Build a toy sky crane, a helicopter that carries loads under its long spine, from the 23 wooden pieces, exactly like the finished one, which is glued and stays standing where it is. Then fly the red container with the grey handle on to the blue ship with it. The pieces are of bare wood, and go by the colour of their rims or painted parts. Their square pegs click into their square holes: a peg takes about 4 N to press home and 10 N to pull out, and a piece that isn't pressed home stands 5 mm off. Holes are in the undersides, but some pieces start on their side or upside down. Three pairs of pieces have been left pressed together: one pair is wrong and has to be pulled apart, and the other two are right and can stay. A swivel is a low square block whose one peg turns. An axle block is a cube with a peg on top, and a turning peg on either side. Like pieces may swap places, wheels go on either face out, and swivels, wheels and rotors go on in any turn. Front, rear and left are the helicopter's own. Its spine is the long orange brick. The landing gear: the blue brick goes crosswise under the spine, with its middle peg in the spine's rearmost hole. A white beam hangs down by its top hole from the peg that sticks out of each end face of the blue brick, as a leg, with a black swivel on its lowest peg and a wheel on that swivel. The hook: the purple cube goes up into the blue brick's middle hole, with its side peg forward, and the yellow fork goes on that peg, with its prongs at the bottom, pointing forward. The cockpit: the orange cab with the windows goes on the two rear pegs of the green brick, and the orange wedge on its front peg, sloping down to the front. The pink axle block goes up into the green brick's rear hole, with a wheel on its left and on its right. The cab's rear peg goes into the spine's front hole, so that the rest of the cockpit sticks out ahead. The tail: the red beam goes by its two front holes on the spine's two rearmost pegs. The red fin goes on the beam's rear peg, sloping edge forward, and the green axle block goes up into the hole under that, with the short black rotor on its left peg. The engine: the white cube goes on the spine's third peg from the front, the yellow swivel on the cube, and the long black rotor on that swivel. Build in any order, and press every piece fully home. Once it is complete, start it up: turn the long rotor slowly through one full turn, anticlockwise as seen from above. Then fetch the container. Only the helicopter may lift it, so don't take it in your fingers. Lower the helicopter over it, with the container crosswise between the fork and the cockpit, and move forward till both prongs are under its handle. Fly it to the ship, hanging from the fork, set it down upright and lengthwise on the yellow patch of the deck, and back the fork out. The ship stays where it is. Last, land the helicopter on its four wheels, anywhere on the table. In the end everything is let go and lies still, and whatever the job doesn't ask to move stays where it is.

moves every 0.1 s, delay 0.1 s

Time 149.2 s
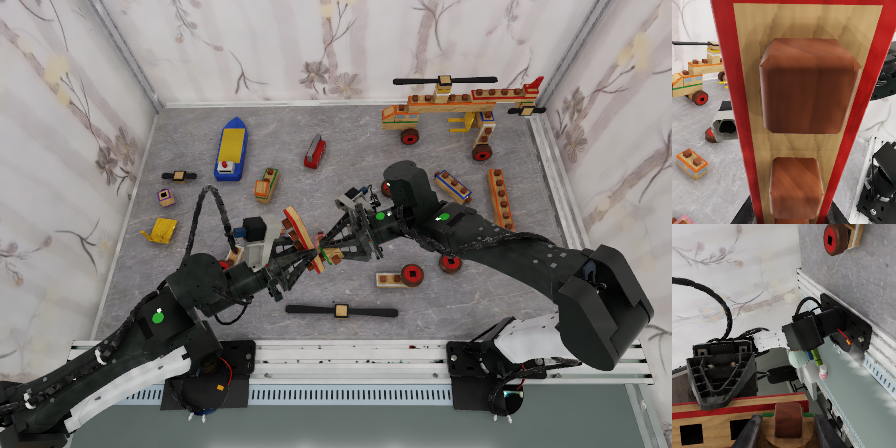C563 R490667321408530473534593487031 L486653318585508552552473419031

R494504482495486506490 L506493502
R496503482493490510490 L506493501501502497490
R497501482496496509490 L506492501501502497490
R498500483499500507490 L506491501501502497490
R498498485503499501490 L505490502502501496490
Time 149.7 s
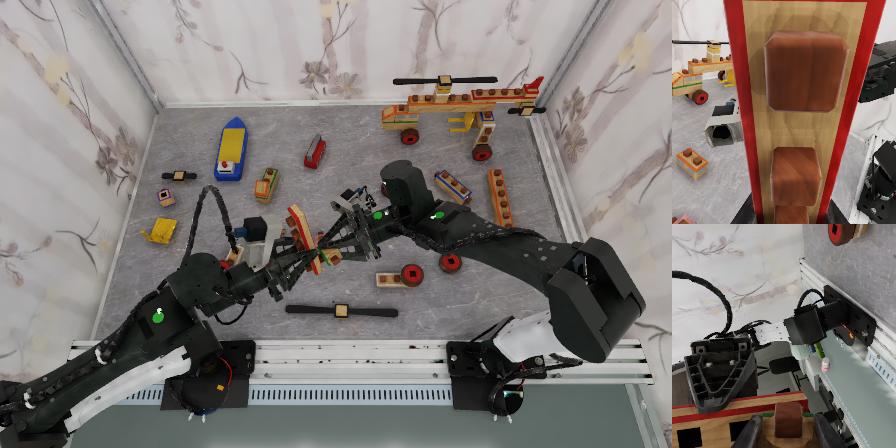C563 R490669320408524469530594483031 L486654317586510551551473419031

R497497487506498496490 L504489503502500496490
R496498488504494498490 L504490504502500496490
R495499488501491501490 L503490504502499497490
R496499492501493503490 L502494502501500498490
R497499495501495503490 L501496502
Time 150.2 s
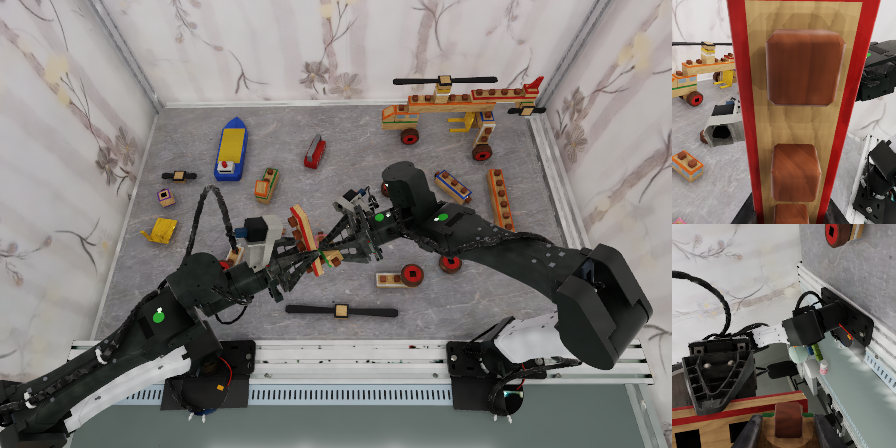C563 R490668319408527471532593485031 L486654317586509550550473418031

R498499498502496503490 L500498501500500499490
R499499501502497503490 L499500500
R499498501502497503490
R500498504503498503490 L498502500499500500490
R501500508503500502490 L498506499
R501501510503501502490 L498508499498500502490
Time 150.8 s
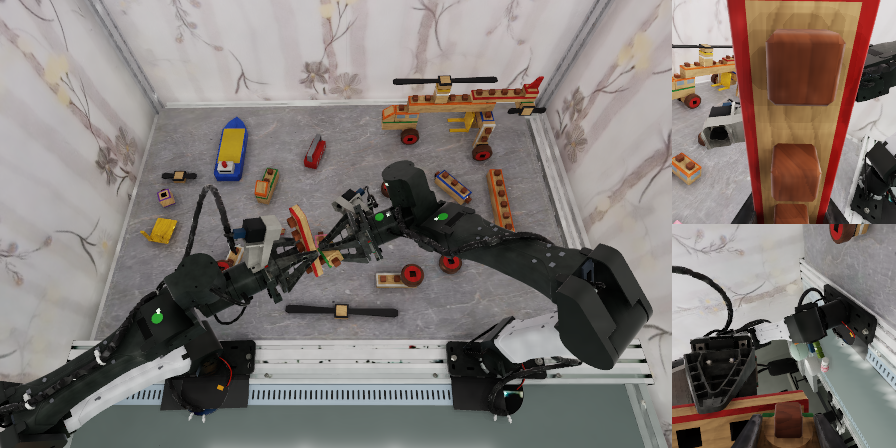C563 R490666319408526469531594486031 L486653316587507549549473417031

R501502510503502501490 L498509500498499502490
R501504511503503500490 L498510500497499503490
R501504512502503500490 L498511501497499503490
R501505512502503500490 L498511501497499503490
R501505512502503500490 L499511501497499503490
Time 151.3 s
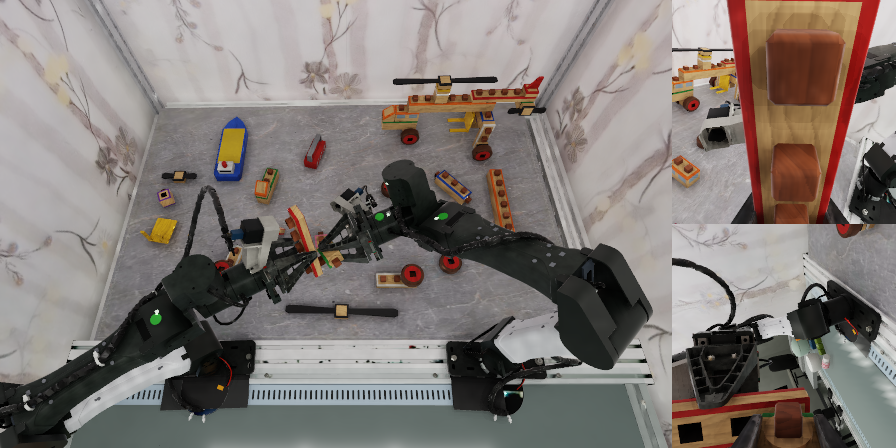C563 R490666318409524468530595487031 L486652316587506549549473417031

R501506512502504499490 L499511501497499503490
R502509512501504498490 L499505501
R502510509500504497490
R502509507499504497490 L500497500
R501507505499503497490 L500496500
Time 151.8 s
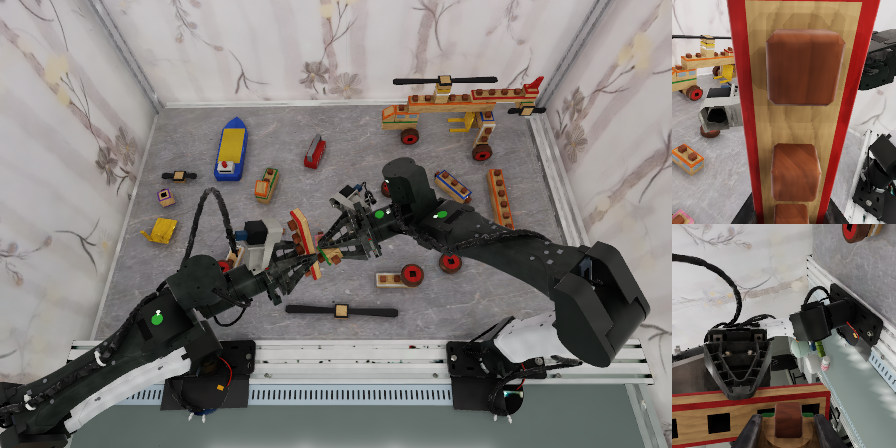C563 R489665320408523468528595490031 L486656316586511549550473418031

R501506503499502497490 L500496500
R501506502499502498490 L500496500
R501504501 L500496500
R501503500 L500496500
R501502499 L500497500
